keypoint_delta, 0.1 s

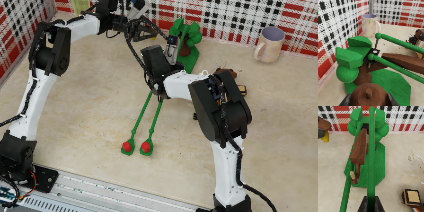R 49 818 854, 26 45 85, 96 0 -29, 10. L -17 815 1028, 96 27 3, 4 -1 -100, 45. Camera 952, 0 77 64, 100 0 0

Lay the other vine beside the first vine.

R500509501508500498490499503 L500500500498501545502500455
